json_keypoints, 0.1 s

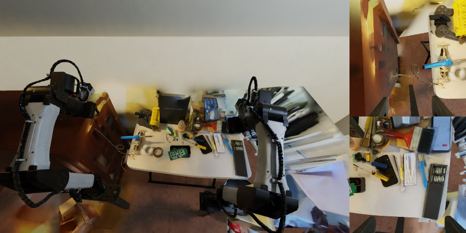R 267 -337 276, 40 4 -92, 10 -100 0, 77. L 273 338 298, 46 -2 -89, -4 -100 1, 50. Camera -126 -69 826, 62 3 -79, 8 -100 2
{"right": {"points": [219.0, -340.8, 385.5, 262.6, -288.1, 275.6, 271.9, -385.0, 275.9]}, "left": {"points": [218.6, 340.9, 405.0, 272.2, 303.0, 298.6, 274.7, 372.9, 298.0]}}

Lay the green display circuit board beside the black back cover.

{"right": {"points": [213.0, -312.1, 370.1, 244.1, -258.4, 256.5, 275.6, -350.0, 263.4]}, "left": {"points": [220.4, 315.5, 388.6, 268.5, 282.1, 279.0, 268.7, 346.9, 278.4]}}
